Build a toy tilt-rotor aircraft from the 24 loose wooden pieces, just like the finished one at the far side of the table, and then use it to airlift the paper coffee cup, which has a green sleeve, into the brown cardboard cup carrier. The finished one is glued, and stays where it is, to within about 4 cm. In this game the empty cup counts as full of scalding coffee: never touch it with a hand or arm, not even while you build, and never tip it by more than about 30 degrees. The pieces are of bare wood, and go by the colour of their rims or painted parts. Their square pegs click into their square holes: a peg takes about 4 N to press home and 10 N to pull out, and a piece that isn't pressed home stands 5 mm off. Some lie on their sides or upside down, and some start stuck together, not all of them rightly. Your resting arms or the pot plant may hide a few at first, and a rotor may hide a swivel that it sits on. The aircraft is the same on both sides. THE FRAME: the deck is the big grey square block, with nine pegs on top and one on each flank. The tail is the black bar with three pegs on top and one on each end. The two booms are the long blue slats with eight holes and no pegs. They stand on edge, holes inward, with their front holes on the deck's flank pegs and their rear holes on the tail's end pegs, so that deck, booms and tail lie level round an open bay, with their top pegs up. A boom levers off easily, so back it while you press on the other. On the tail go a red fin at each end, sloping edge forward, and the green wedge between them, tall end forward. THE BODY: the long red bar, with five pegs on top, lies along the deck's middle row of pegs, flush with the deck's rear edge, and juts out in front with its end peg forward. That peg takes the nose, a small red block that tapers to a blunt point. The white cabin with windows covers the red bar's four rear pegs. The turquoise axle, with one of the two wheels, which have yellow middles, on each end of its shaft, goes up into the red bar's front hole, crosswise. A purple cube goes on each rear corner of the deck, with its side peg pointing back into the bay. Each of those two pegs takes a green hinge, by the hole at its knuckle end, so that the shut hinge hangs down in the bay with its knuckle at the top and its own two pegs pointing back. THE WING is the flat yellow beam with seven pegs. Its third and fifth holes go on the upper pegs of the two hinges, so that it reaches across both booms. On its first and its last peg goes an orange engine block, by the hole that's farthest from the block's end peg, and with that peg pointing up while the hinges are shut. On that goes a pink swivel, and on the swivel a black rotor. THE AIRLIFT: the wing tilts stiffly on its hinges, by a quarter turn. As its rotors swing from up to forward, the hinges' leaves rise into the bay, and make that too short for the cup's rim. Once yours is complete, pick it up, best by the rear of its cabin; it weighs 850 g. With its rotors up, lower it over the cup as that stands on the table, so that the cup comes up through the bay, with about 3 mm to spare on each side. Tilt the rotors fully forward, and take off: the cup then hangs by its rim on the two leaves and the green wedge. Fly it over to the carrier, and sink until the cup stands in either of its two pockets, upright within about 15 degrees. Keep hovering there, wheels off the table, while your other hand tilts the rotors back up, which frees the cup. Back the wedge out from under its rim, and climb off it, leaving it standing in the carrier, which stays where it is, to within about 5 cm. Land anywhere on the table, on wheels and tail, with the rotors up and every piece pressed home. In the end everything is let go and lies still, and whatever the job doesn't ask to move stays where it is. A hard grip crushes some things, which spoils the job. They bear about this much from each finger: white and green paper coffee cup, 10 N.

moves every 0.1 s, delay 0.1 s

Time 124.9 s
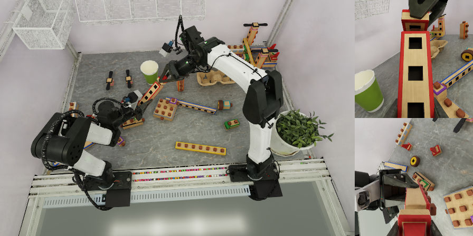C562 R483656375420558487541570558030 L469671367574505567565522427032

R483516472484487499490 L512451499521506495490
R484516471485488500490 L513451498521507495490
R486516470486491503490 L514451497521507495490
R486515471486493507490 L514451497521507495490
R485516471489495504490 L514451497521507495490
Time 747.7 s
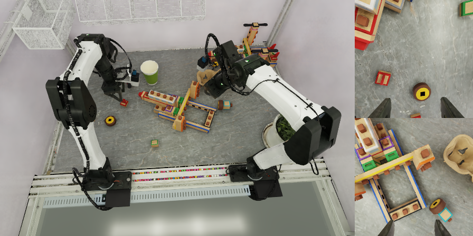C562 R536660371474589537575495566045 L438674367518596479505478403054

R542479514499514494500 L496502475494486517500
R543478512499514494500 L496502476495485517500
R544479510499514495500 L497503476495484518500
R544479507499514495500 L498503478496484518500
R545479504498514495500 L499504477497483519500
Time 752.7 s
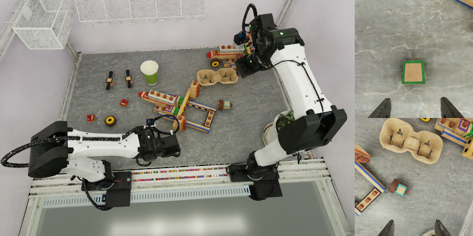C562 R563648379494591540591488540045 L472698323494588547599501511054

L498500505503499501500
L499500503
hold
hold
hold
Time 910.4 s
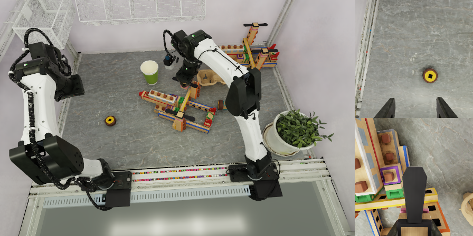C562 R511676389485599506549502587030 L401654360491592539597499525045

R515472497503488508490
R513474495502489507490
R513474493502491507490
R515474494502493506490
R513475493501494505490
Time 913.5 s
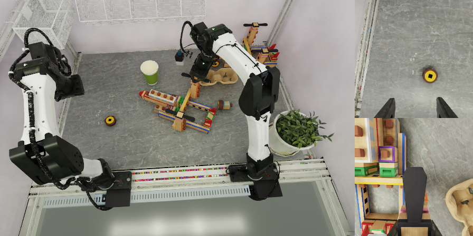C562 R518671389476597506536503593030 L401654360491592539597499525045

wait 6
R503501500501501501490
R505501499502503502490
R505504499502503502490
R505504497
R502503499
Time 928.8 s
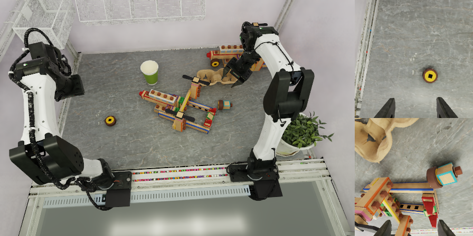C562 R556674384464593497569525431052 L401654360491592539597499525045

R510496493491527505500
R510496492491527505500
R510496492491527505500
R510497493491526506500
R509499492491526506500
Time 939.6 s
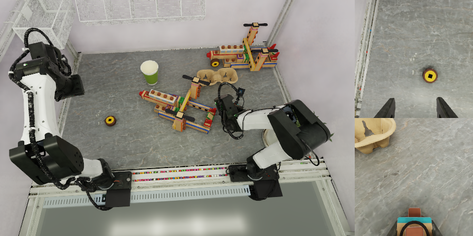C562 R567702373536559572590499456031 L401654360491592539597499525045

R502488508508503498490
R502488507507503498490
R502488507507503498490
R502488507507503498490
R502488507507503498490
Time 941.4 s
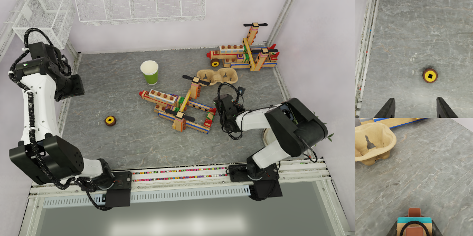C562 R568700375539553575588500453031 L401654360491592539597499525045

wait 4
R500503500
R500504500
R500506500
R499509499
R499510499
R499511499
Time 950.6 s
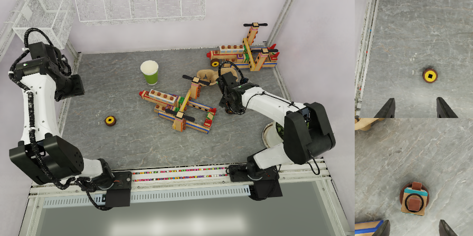C562 R562693368524588540585500448055 L401654360491592539597499525045

R502503501502515497500
R506502500502511497500
R509505500502506497500
R509509503502504497500
R509514505501503497500
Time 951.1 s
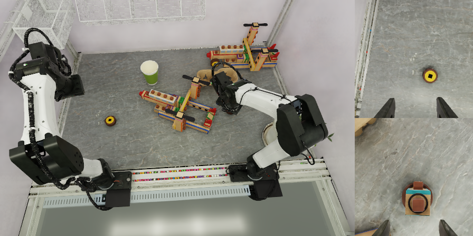C562 R561695369529588538579501439055 L401654360491592539597499525045

R511518505501502497500
R511516503501502497500
R510515501501501497500
R508513501501500497500
R508514501500500497500
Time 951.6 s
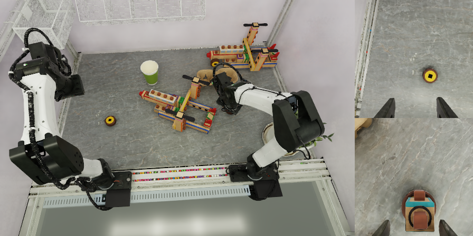C562 R563699372529587539578502437055 L401654360491592539597499525045

R508514500499500497500
R507512499499499497500
R507512498499499497500
R507512498499499497500
R506511497499500497500
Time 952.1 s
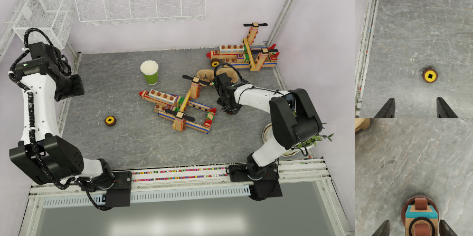C562 R564701374530587539578502437055 L401654360491592539597499525045

R505509496
R505508495
R505507495
R505507494499500497500
R505507494499500497500
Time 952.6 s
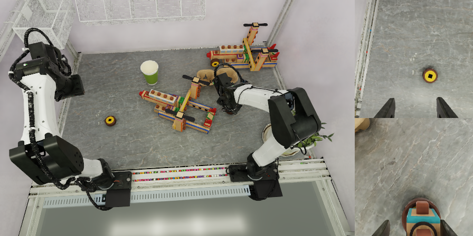C562 R564702374530587539578502437055 L401654360491592539597499525045

R505506495499500497500
R504503498
R502500500
hold
hold
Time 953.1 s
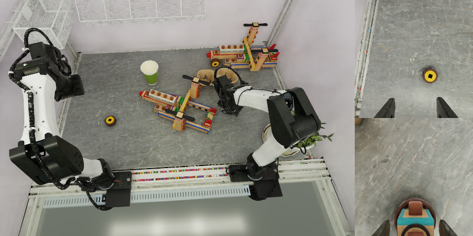C562 R565703373532586539578499437055 L401654360491592539597499525045

hold
hold
R500500499500500500460
R500500499499500500460
R500500500500500500464
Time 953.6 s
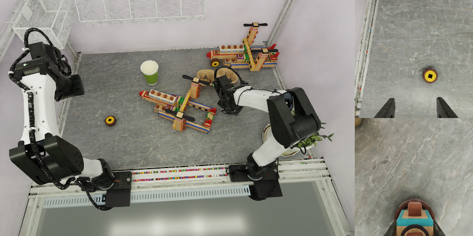C562 R565703373532586539578499437031 L401654360491592539597499525045

R499500500500500500470
R499500500500500500470
R500500500499500500470
R501496490
R501492480
R503487467
R505482457
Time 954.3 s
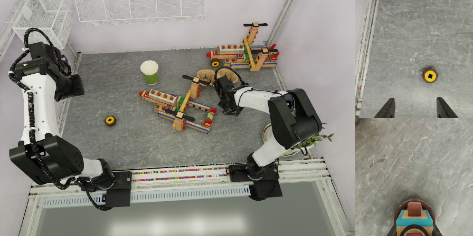C562 R566702367532587538578498438031 L401654360491592539597499525045

R504479458
R503468460502501500490
R502459459501501500490
R494447476500498499490
R487439493499497499490
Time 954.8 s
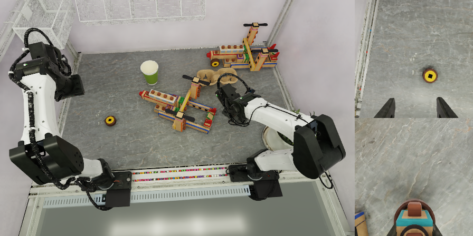C562 R565688354530586541581500441031 L401654360491592539597499525045

R472440513499494499490
R462448520498490499490
R461466516496489498490
R463475513496490498490
R465479510497490499490
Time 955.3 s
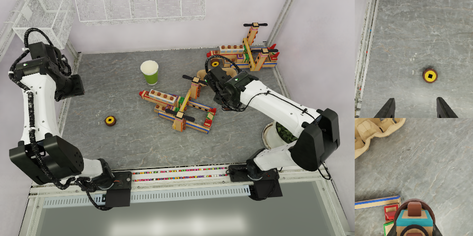C562 R549671363525586544587499451031 L401654360491592539597499525045

R474483507498492500490
R471484507499492500490
R467485507499491501490
R457484510499489501490
R467487507499491501490
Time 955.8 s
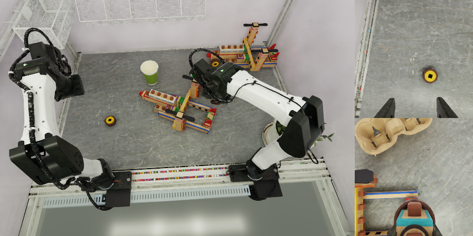C562 R536667367521586546592498461031 L401654360491592539597499525045

R467488505499491501490
R464489503499491502490
R455488504499489502490
R464491503499491502490
R464493501498491502490
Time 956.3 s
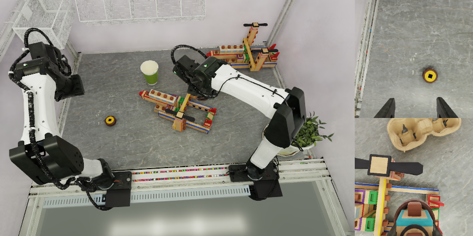C562 R523665369516586548596497472031 L401654360491592539597499525045

R462494499498491502490
R453493499498489503490
R462495497498491503490
R463497495498491502490
R461498493498491502490
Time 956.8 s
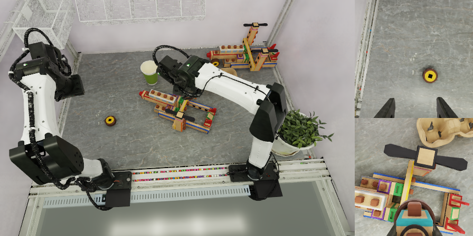C562 R509664369511587549598497482031 L401654360491592539597499525045

R452498493498489502490
R462498493498491502490
R464500491498492502490
R464501489498491502490
R455501487498490503490
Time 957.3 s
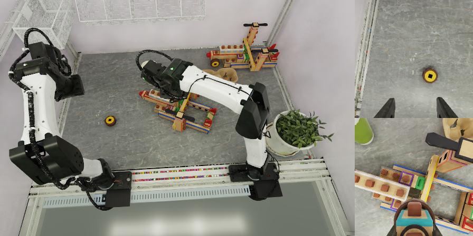C562 R496666368507587549600497492031 L401654360491592539597499525045

R463501488498491503490
R464504486497491502490
R464505485497491502490
R457506483498490503490
R465505484498491503490
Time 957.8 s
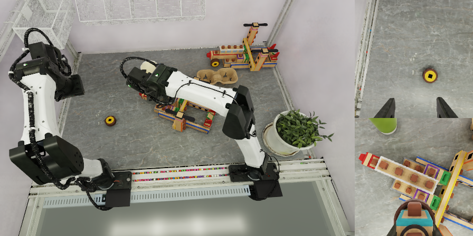C562 R481669363501587549600497503031 L401654360491592539597499525045

R466507481498491502490
R464506482498491503490
R457508480498490504490
R465507482498492503490
R467511480498492503490
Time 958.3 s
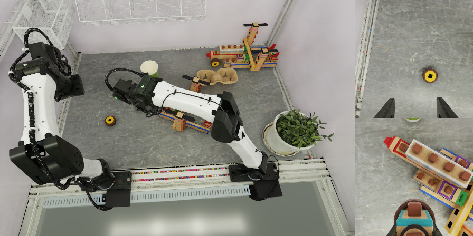C562 R468675356496588548599496515031 L401654360491592539597499525045

R467512479498492503490
R462514476498491504490
R466510480498492504490
R470517481498493504490
R473522483499494505490
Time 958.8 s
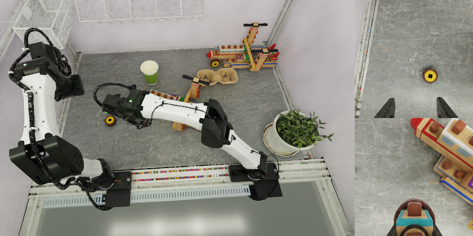C562 R459682349493588547597496523031 L401654360491592539597499525045

R474527484499494505490
R479525485498495503490
R482525488498495503490
R486523491498497504490
R490523492498497504490
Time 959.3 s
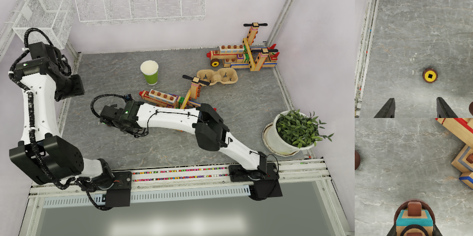C562 R455693346491588547596495527031 L401654360491592539597499525045

R490518491498497504490
R488512491499497505490
R487504492499498505490
R489503493499498505490
R491504494499498504490
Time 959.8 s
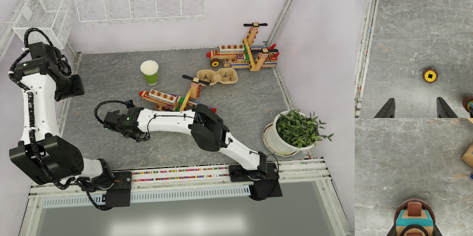C562 R455698345489588547596496528031 L401654360491592539597499525045

R493507494498498503490
R493507494498498503490
R492506494498498503490
R493505494498499503490
R493503494498499503490
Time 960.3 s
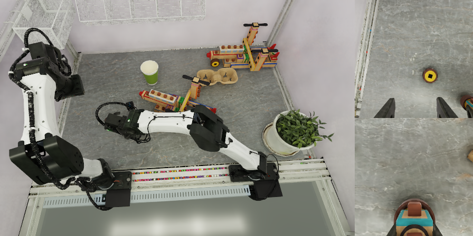C562 R454700345489588547596497528031 L401654360491592539597499525045

R494503494498499502490
R495503494498499502490
R495503494498499502490
R495503494498499502490
R496502494
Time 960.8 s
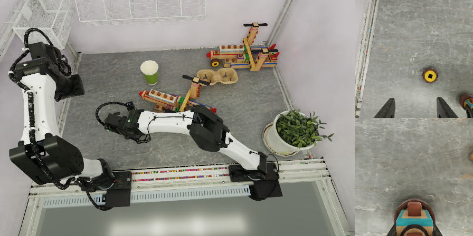C562 R454701344488588547596498529031 L401654360491592539597499525045

R497501495
R498501497
hold
hold
hold
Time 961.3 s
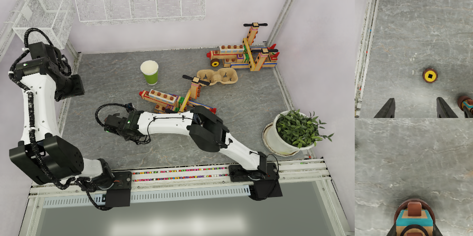C562 R453702343486588545595500530031 L401654360491592539597499525045

hold
R500503501
R500505500
R500507500
R501508500
R501508500
R501508500
R501508500
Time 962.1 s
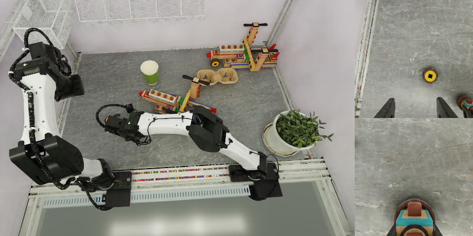C562 R453703343486588545595500530031 L401654360491592539597499525045

R500507500
R500507500
R501507500
R502507500
R502507500
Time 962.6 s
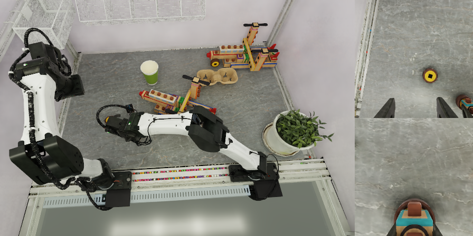C562 R452703343485588546595501530031 L401654360491592539597499525045

R502507500
R503507500
R503507500
R503507500
R503506500
R502503500500500499515
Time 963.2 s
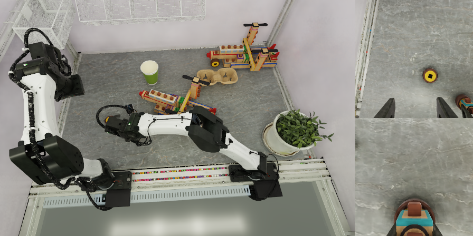C562 R452704343485587546595501530031 L401654360491592539597499525045

R500500500500500500515
R500500500500500500514
R498495501
R498492501
R498492501
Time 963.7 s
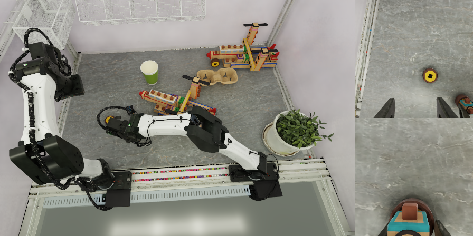C562 R453706343486588546595500530045 L401654360491592539597499525045

R498492501
R498492501
R498492501
R498492501
R498492501
R498492501
R498492501
R498492501
R498493501
R498493501
R498493501
R498493501
R498493501
R498494501
R498494501
R499495501
R499496500
R500497500
R500497500
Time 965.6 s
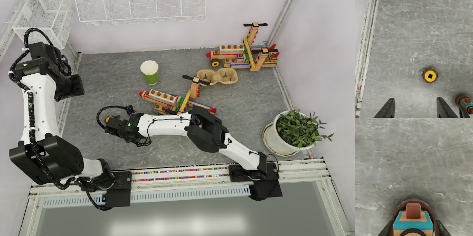C562 R452705343486588546595500530045 L401654360491592539597499525045

R500498501
hold
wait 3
R501492494
R503482489
R504468488
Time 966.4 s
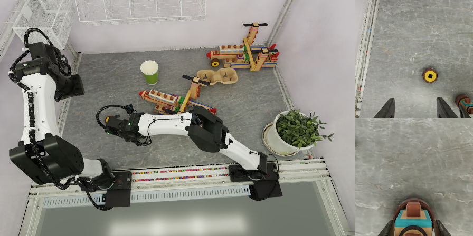C562 R453703342486588546595500530045 L401654360491592539597499525045

R503456486
R502455488
R510460499500502499500 L510506501497501497500
R518468510499503497500 L520513502494501495500
R524472519498503495500 L528520502492501492500
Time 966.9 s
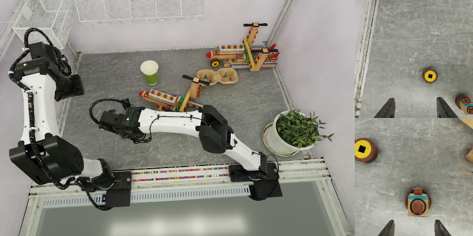C562 R453685340482587546595504530045 L402654361492592538597498525045

R520483516498503495500 L523517501492500494500
R524488522498503496500 L524520497490499493509
R528492525498502496500 L528523494488498492509
R532493528497502495500 L535527493486499491505
R526497523498501495500 L528523492488498492500
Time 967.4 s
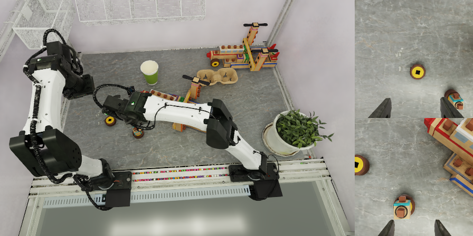C562 R460677350486588546597503525045 L413660363500595530597493522053

R527502522497501495500 L527524489487498493500
R529506521497500495500 L529524487486497494500
R533506524496501495500 L536527485483498493500
R525504519497500497500 L528523486485498494500
R525503522498501498500 L526523482485497495500
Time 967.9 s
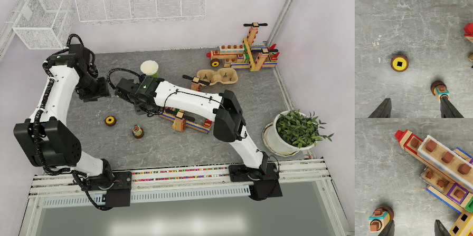C562 R472674362491589544598500520045 L425668362508598517597488523053

R528505520497500498500 L528522479484496497500
R532506523497501498500 L533525476481497497500
R524505518 L527521479484498497500
R526505519498501499500 L523521476483496499500
R527506518498500499500 L524520472482496500500
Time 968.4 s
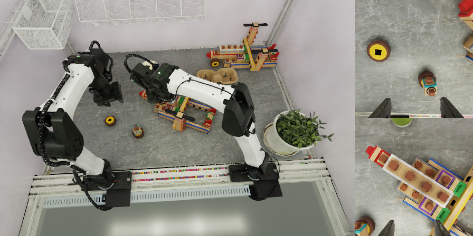C562 R484673370494590543599499516045 L436675358511599504596488525053

R533507519497500498500 L529523469480497501500
R525506515 L522520472482497500500
R524505515498500499500 L518519470482496502500
R520506510498500499500 L516517469483496503500
R520507509 L516518468482496504500
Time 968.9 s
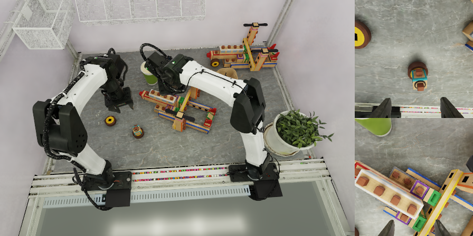C562 R495672377496591541599498513045 L445681353511599491596492527053

R518507508 L516517468483497504500
R514507507 L510514472485496504500
R507507504 L504513475487497503500
R501508501 L501513478489497503500
R499509500 L500513479490498503500
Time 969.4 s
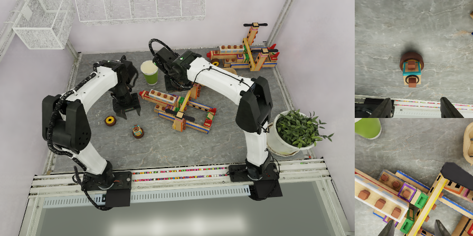C562 R499672379496591541599498513045 L450685348510598482596496529053

R500510500 L501513482491498502500
R500510500 L502512484492499502500
R500510500 L501513485492498502500
R500507500 L501512484493499502500
R500504501 L500510485493499502500
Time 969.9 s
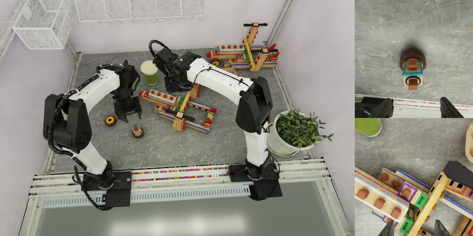C562 R499673379496591541599498514045 L450688346509598480596497529053

R500504501 L500507486493499502500
R501503501 L500504488494499502500
R500503500 L499504487493499502500
R500502500 L499504487493499502500
L499504487493499502500
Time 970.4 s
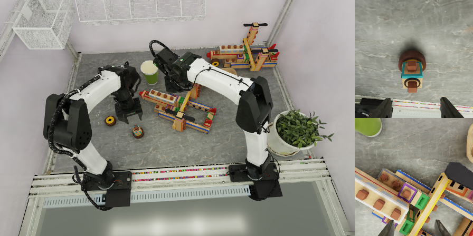C562 R499673379496591541599498514045 L451689346509597480595497530053

L499503488494499502500
L498501489495499502500
L498500492496500501500
L498500495
L499500497
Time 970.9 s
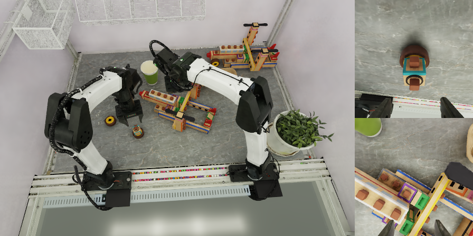C562 R499673379496591541599498514045 L451690343508596475595500530053

hold
hold
hold
hold
L501505499502500500500
L501509496
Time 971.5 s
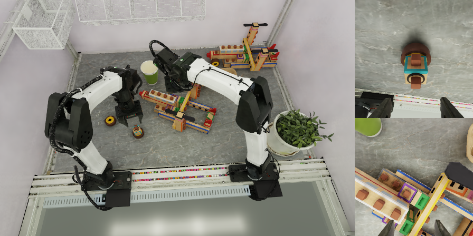C562 R499673379496591541599498514045 L450691341508596473595501530053

L502514497503500499500
L504515501505500499500
L506514505507499498500
L506513507507499498500
L506509508507499498500
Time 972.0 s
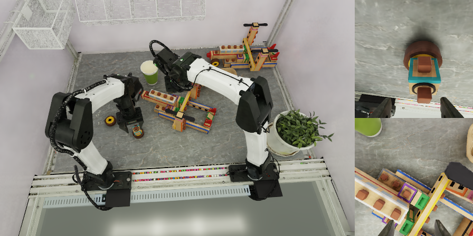C562 R499673379496591541599498514045 L450698338507595471596502530053

L506507509507499498500
L506507508506499498500
L505507507506499498500
L505507507505499498500
L505504507505499498500
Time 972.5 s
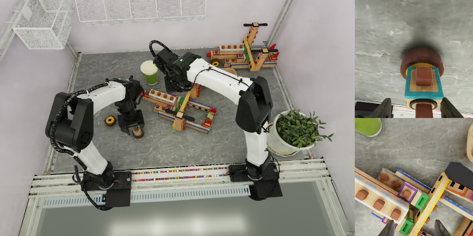C562 R499674379496591540599498514045 L451701337507596472595502530053

L505504508505499498500
L505505507505499499500
L504504506504499499500
L504502506504500499500
L503500507504499499500
